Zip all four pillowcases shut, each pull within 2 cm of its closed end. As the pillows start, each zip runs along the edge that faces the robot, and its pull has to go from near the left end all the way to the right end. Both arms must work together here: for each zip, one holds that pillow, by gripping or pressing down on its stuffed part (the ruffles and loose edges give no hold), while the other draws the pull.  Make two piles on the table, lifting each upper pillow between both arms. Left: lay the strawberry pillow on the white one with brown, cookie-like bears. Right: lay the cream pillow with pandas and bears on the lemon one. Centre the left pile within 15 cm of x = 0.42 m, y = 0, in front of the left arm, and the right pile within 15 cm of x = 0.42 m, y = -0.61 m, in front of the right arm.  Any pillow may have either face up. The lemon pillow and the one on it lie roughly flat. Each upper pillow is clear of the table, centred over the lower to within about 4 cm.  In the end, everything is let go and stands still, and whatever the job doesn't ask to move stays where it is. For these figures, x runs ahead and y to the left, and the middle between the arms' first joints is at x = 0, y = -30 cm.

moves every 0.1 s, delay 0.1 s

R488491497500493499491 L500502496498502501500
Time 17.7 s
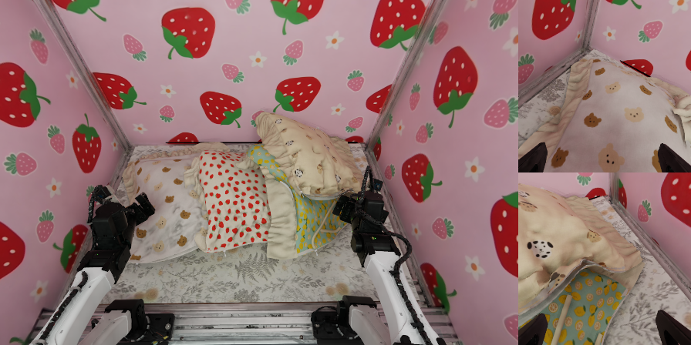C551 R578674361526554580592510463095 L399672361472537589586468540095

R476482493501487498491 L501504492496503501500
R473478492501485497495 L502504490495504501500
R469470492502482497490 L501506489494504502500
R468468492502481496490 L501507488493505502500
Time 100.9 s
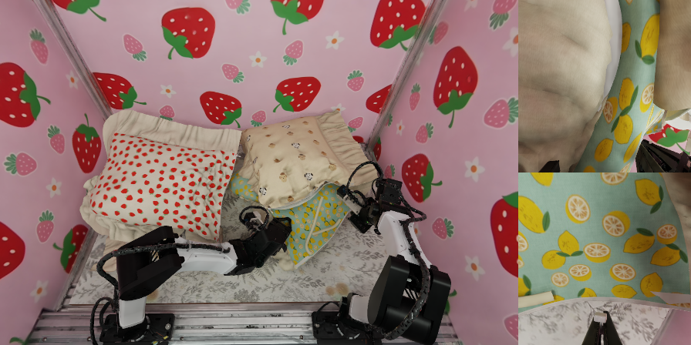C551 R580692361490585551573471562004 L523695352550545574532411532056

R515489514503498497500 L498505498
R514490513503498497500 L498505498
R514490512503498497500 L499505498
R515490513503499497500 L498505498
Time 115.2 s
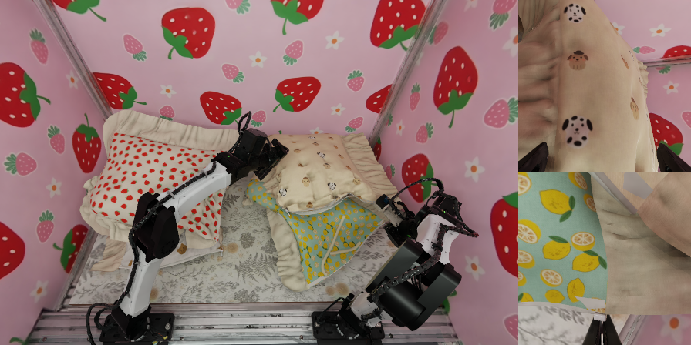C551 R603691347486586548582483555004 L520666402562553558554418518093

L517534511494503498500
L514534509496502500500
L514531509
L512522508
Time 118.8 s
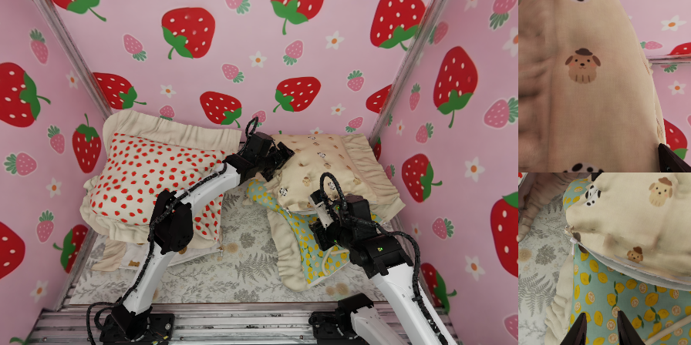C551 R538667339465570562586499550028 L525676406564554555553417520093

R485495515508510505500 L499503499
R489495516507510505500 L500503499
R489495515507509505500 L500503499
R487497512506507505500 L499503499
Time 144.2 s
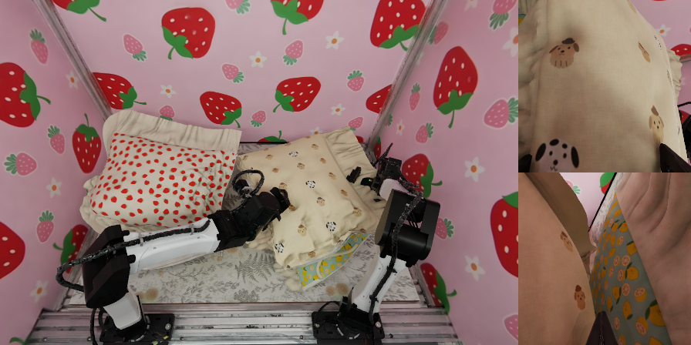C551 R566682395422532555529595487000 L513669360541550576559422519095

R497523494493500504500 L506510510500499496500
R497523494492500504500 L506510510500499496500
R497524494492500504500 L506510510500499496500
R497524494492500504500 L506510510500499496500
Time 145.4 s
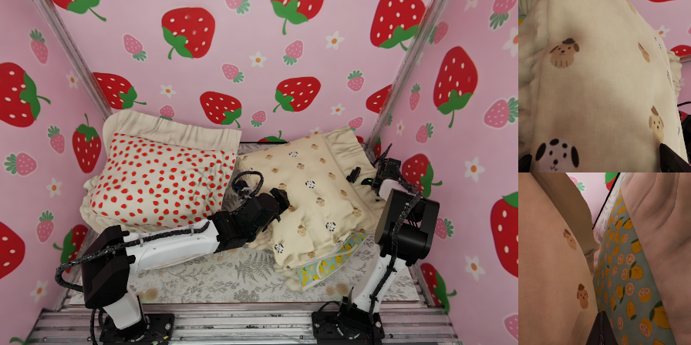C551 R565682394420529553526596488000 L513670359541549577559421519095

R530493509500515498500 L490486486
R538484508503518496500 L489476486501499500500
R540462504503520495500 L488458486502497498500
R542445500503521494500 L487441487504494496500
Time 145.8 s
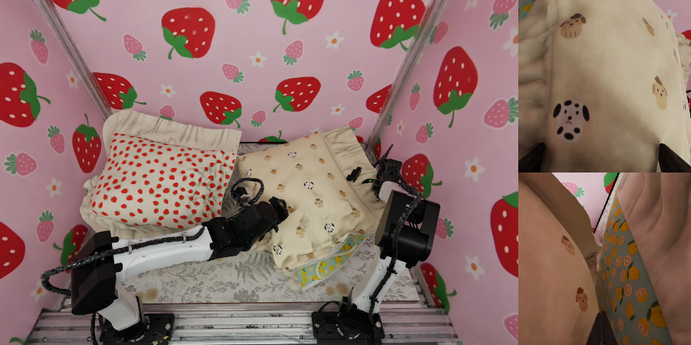C551 R566680395423528557523596485000 L511670350543555572564426519094

R539435496502520495500 L488425488505493493500
R537433494500520497500 L488418489506491492500
R532456498498516498500 L486439499506490493500
R528481500496514498500 L486463509505490495500
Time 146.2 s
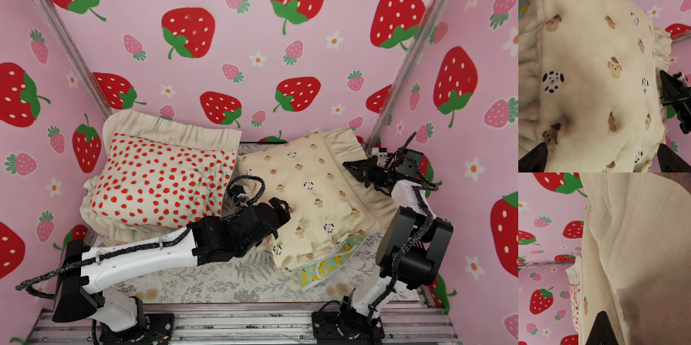C551 R573656392431525568525596489000 L511650339546553571563424516094

R524502503494511499500 L488483516504490497500
R523508504494511499500 L491486519504491496500
R523506505496510498500 L494482520505491494500
R523505506497510498500 L496480520506491493500
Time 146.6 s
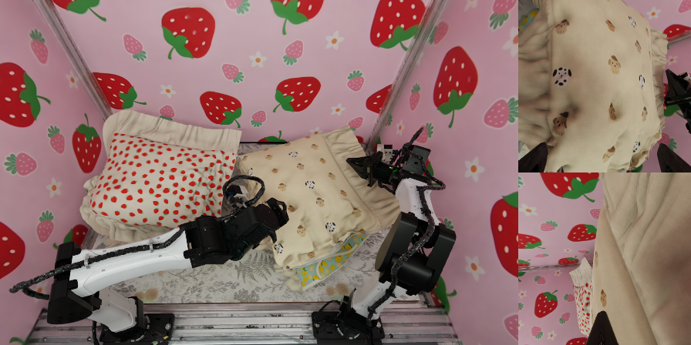C551 R573655392432527569523596486000 L509651338543556571565426518094

R520504505498508498500 L498481518505493493500
R514502504499506498500 L501483513504495493500
R507501504500503498500 L502489507503497495500
R503499503 L502495503
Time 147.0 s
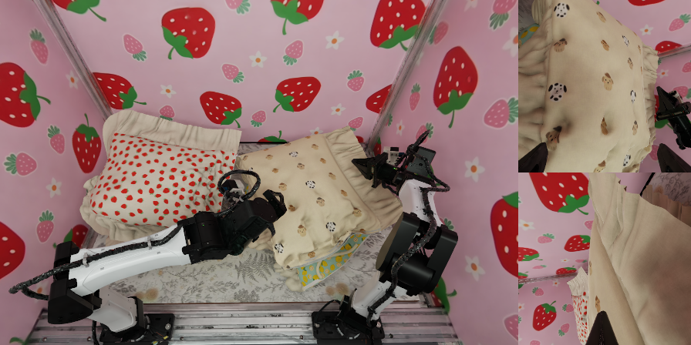C551 R578657392438530573523595481000 L508647342541551576560423519094

R501498503 L502500501
L502502499
L501503499
L501503499
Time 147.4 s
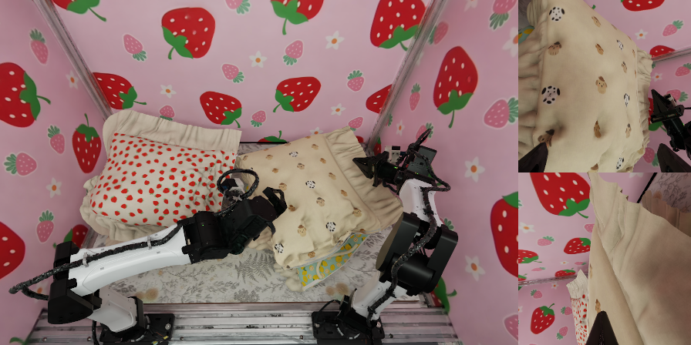C551 R579656393439530574524595481000 L508645343541548577558421519094

L501503499
L501503499
L500503499
L500503499
L500502499
L500502499
L500502499
L500502499
L500502499
L500502499
L500502499
R500494497500499500532 L500502499
R500487494500499500532 L500502499
R499481492500499500540
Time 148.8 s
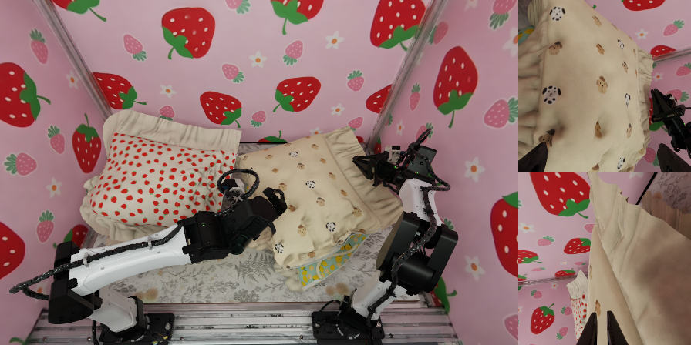C551 R579655393439530574524595481020 L508646343541549577559421519094

R498480489499500501532
R498479487499500501540
R498476485500500500539
R498478486501500500524
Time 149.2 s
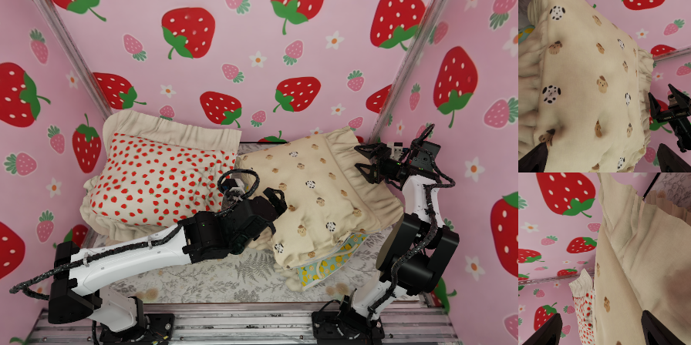C551 R579651392439530573524595480086 L508646343541549577559421519094

R498483488501500500508
R498490490
R498493492
R498492493
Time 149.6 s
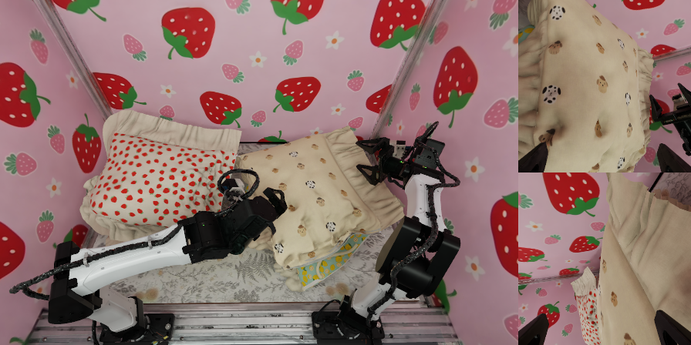C551 R579648391439530573524595480094 L508646343541549577559421519094

R499492493
R499492494
R499494496
R499497498
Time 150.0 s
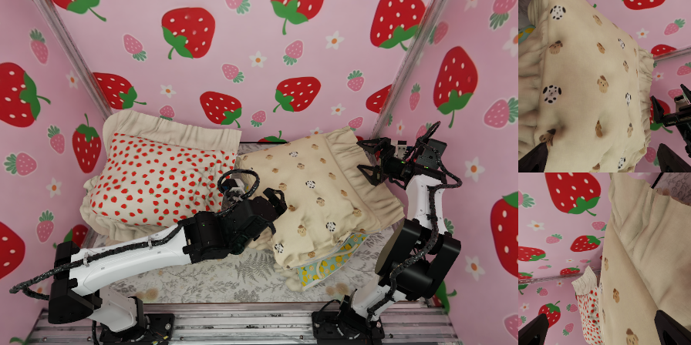C551 R579646389439530573524595481094 L508646343541549577559421519094

hold
hold
hold
hold
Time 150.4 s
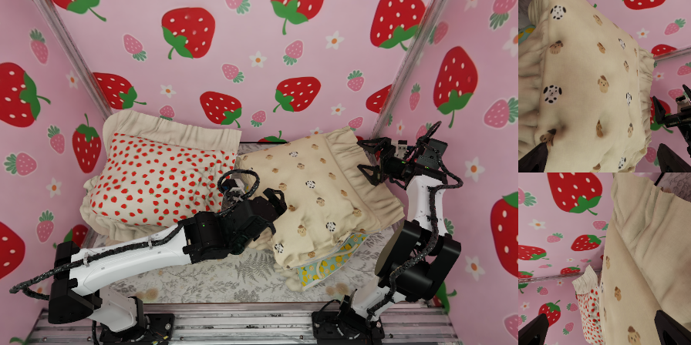C551 R579646389439530573524595481094 L508646343541549577559421519094

hold
hold
hold
hold
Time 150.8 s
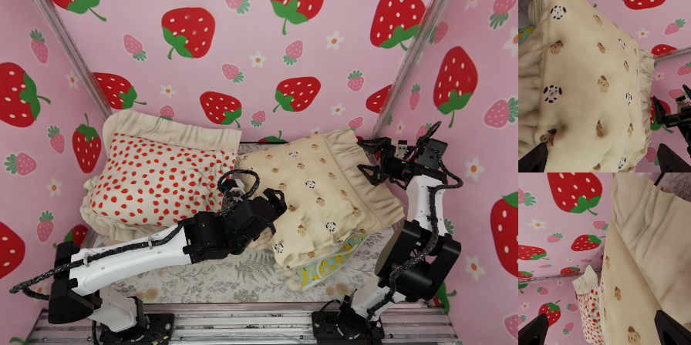C551 R579646389439530573524595481094 L508646343541549577559421519094

hold
hold
hold
hold
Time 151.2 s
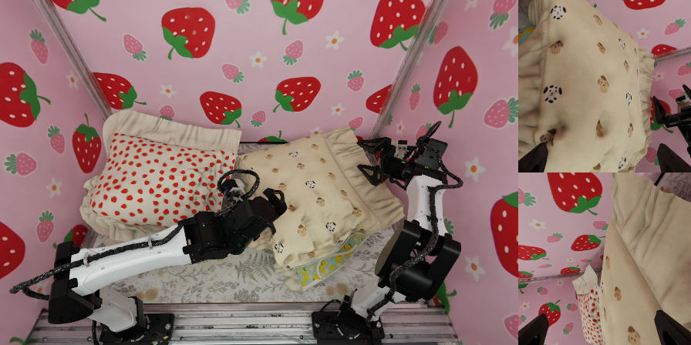C551 R579646389439530573524595481094 L508646343541549577559421519094

hold
hold
hold
hold
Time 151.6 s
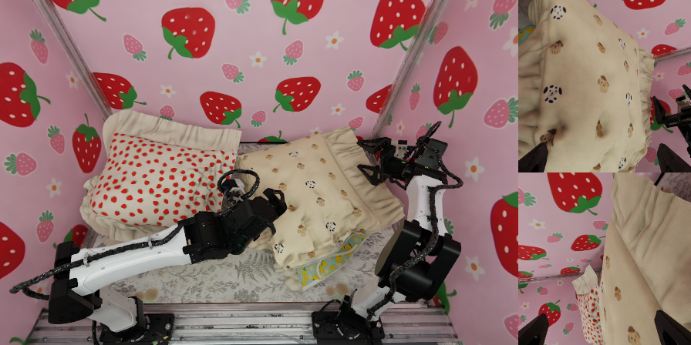C551 R579646389439530573524595481094 L508646343541549577559421519094

done
